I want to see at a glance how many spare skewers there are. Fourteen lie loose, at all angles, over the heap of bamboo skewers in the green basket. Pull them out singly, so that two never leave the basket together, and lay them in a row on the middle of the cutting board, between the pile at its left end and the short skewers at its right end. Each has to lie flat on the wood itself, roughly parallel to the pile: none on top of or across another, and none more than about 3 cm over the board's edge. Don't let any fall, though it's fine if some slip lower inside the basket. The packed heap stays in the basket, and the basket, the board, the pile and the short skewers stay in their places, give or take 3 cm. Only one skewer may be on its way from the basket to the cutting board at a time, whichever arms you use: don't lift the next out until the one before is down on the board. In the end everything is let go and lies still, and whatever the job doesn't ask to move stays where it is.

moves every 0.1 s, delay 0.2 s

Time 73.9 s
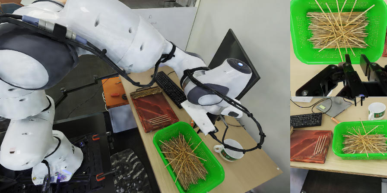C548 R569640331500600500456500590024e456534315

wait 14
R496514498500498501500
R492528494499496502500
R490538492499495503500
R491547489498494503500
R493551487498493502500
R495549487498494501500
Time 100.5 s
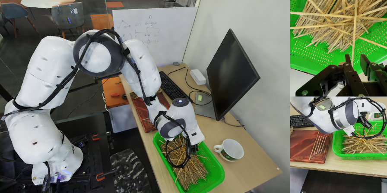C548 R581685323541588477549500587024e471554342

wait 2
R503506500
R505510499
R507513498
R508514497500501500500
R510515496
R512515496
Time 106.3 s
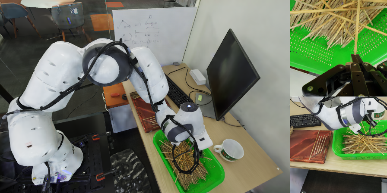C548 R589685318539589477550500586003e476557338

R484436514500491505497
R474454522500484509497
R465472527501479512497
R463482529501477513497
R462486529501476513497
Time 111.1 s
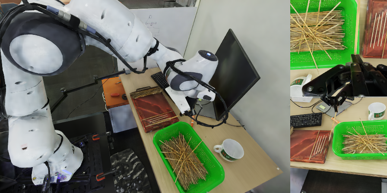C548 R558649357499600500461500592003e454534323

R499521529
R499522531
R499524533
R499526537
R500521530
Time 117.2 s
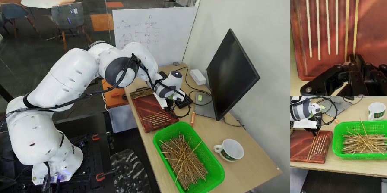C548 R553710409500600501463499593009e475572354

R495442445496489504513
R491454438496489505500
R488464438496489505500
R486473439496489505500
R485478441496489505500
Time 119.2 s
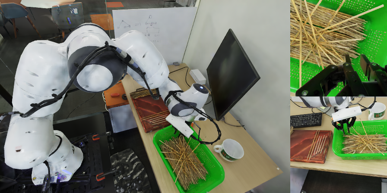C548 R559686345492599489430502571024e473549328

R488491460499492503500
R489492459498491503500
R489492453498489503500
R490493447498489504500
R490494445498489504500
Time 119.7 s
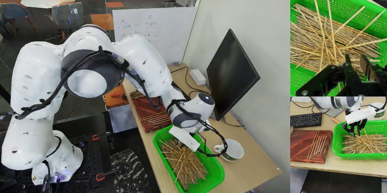C548 R560686330491599487424502565024e473548323

R490494449498490503500
R490494461499492503500
R489497470499493502500
R490500476499494502500
R490503479499494502500
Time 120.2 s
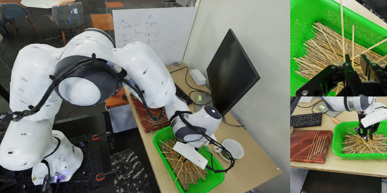C548 R560686312489598484419501558024e474548318

R491504481500495501500
R493505482500495501500
R494505483500496500500
R495505485500496500500
R496506486500496500500
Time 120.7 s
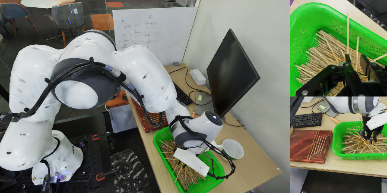C548 R559687306488598483417500555024e475548316

R496506486500496500500
R497505487500496500500
R497503489499496500500
R497502491499497499500
R498501494500497499500
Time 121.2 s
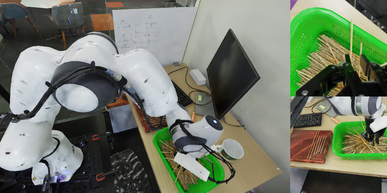C548 R558689303488598483416499554024e475549315

R497501495
R497500495
R496500495
R496500495
R497499496
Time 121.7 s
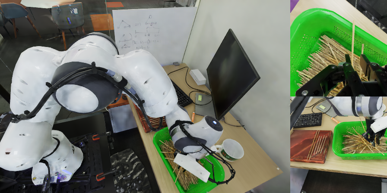C548 R559689302488598482415499553024e476549314

R498498498
R498497500
R499497501
R499497501
R499497501
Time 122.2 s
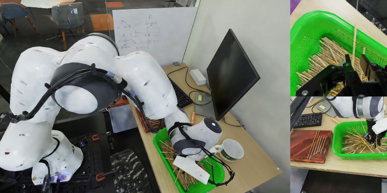C548 R558690301489598482415500552024e476549314

R499497501
R499498501
hold
hold
hold
hold
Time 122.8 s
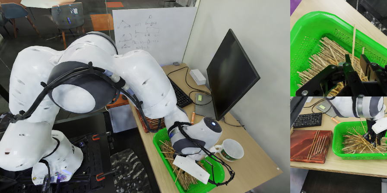C548 R558689301489598482415500552024e475548314

R499506500
R499511499
R499514499
R501514499
R502516498
R504517498
R504518497
R505515497
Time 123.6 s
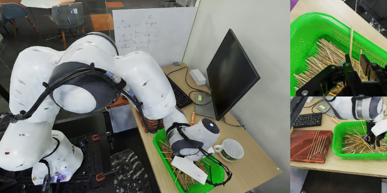C548 R556691301488598482415499552024e475548314

R505514497
R505513497
R505511497
R505510498
R506509498
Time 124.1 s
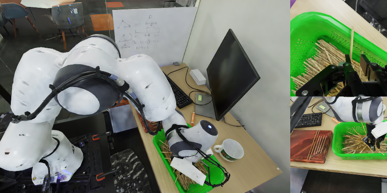C548 R556694300488598482414499552024e477550314

R506509498
R506508498
R506508498
R505508499
R505506499
R505503500
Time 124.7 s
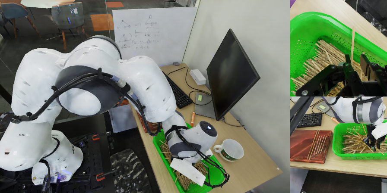C548 R556695300489598482415499552024e477550314

R504501500
R503499500
hold
hold
R498499500
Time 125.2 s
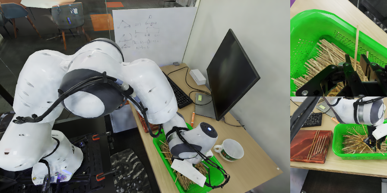C548 R557697300489598482415500552024e478552314

R498499500
R498499501
R498499501
R498499500
R498499500
R498499500
R498499500
R498499500
R498499500
R498499500
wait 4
R500499500500500500476
R500499500500500500476
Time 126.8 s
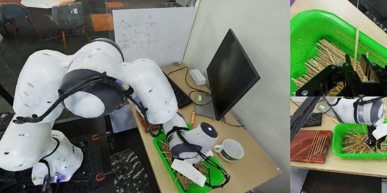C548 R557697300489598482415500552024e479552314

R500499500500500500479
R500499500500500500488
hold
hold
hold
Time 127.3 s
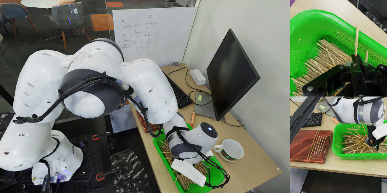C548 R557697300489598482415500552003e478551313

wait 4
R492495488
R484491476
R481489472
R484470482500501500497
R490452497500503499497
R496444523502508497497
R498442543503512496497
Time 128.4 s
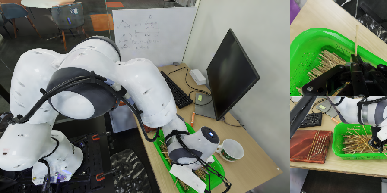C548 R554692293488598483416499554003e475548311

R498448558504517495497
R498454566505519495497
R498458567505520495497
R499460564505521495497
R500460562505521495497
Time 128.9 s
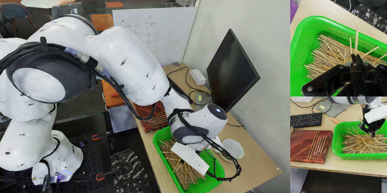C548 R556671309491599487425502566003e464539313

R502459562505521496497
R504459562505521496497
R506458563505521496497
R508459563505521495497
R508459563505521495497
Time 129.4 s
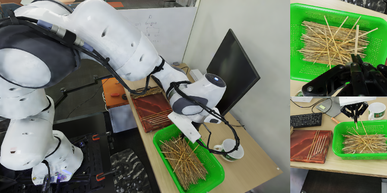C548 R557655332495600494444502583003e456534316

R506473545504516497497
R503486527503510499497
R502498511503506501497
R502504504502504501497
R503504503502503501497
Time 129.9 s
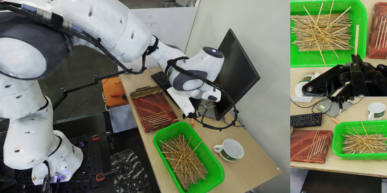C548 R558642349500600498459502591003e451532318

R503504503502503501497
R503504503
R503504503
R503504503
R503503503
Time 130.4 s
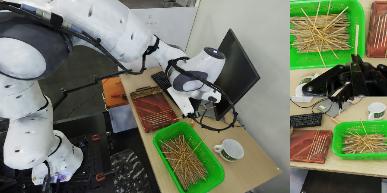C548 R558642349499600500462500593003e451532318

R503501502
R502500502
hold
hold
hold
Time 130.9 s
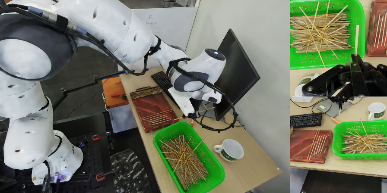C548 R559643350499600500462499593003e452533319

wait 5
R491508509
R484517518
R476526526
R479525523
R480527525
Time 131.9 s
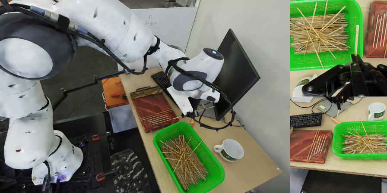C548 R557645352498600500463499593003e452533320

R480528525500500497497
R478530527501500497497
R482525522501500497497
R481526522500499497497
R481527523500499497497
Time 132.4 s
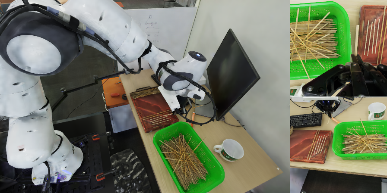C548 R549653361496600499463499593003e452533322

R478529527500499496497
R482525522500500496497
R481526522500499496497
R481527522500499497497
R479529525500499497497
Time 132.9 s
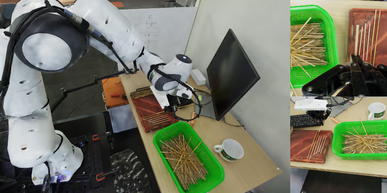C548 R540663372496600499463499593003e452534326

R483524520500499497497
R483526521500499496497
R482528522500499496497
R480532524500499496497
R483527520500498497497
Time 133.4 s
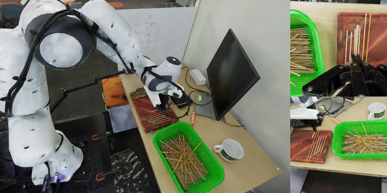C548 R533672380496600500463499593003e454536331

R483529520500498497497
R484531520501498496497
R483535522501499496497
R485530518501499497497
R486533517500498497497
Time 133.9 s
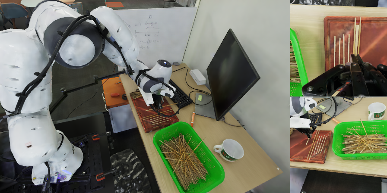C548 R526682389496600499463499593003e456540336

R488536516500498497497
R489539517501498497497
R492534515501499497497
R496533512501499497497
R500529510501498497497
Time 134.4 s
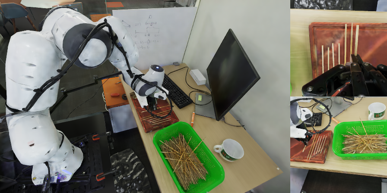C548 R519694394496600499463500593003e459545342

R502526508501498497497
R503523507501498497497
R503520507502498497497
R503517507502498497497
R502514507502498497497
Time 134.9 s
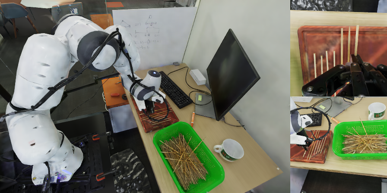C548 R517704396496600498463500593003e463551347

R502512507501498497497
R501511507501499497497
R501511507502499497497
R502509506502498497497
R503507504502498497497
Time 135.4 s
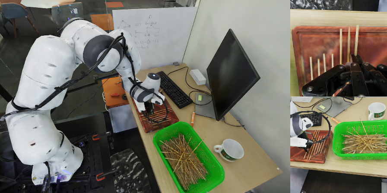C548 R517708397496600498464500593003e465554349

R503504504501498497497
R503502504501498497497
R503502504501498497497
R502502503501498497497
R501502503
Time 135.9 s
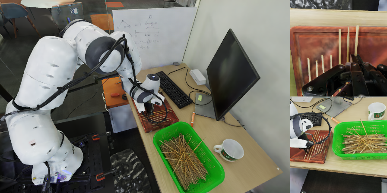C548 R517710397497600499463500593003e466555350

R500502501
hold
hold
hold
R499498499
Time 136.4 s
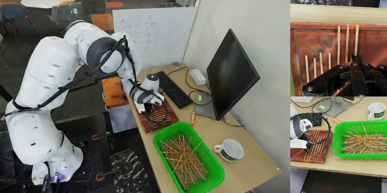C548 R518711398499600499462500592003e466556350

R499498499
R499498499
R499498499
R499498499
R499498499
R499498499
R499498499
R499498499
R499498500
R499498500
R499498500
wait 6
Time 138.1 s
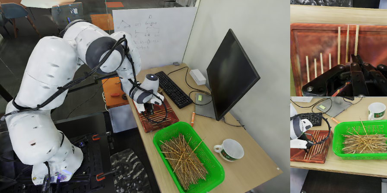C548 R518710398499600499462500592003e466555350

R500500501500500500514
R500500501500500500506
R500500500500500500505
R500500500
R501500500
hold
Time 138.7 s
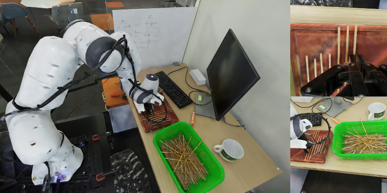C548 R518710398499600499462500592009e465555350

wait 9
R502479499
R503457497501499500500
R513444483501496499515
R519439467501494499515
R522450456500492500513
R521462452500492500500
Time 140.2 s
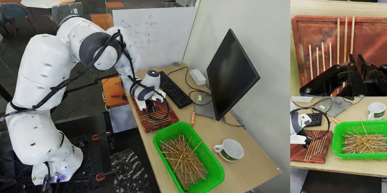C548 R520703399502600501462499593011e463551348

R519474454500491501500
R518482458500491501500
R518486461500491501500
R519487463500491501500
R520489463500491501500
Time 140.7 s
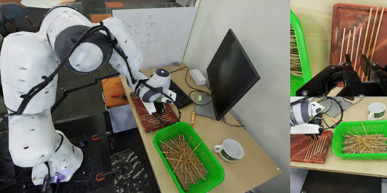C548 R533688383505600503456499590024e461542334

R522491463501491501500
R523493463501491501500
R524496463501492501500
R526498465502492501500
R528499467502492500500
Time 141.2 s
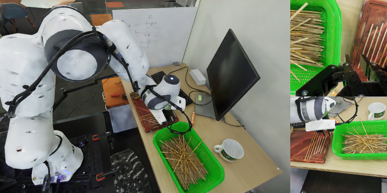C548 R544684368508600504449501586024e463541327

R529501469503492500500
R531504469503492500500
R532506470503492500500
R534509470503492500500
R535511470503492500500
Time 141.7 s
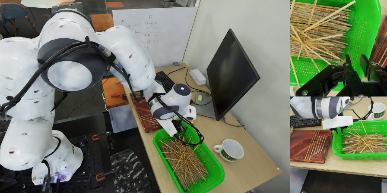C548 R554682353510599505442501582024e465541321

R536512471504492500500
R536512471504493501500
R536512471504493501500
R534512474504493501500
R527512482503493501500
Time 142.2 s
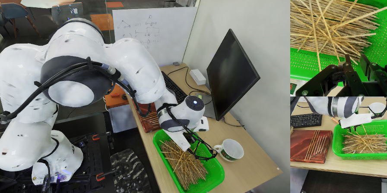C548 R565683338512599507437502578024e471544314

R523515488503494501500
R519517494503495502500
R517518496503496502500
R516518497503496502500
R515516497503497502500
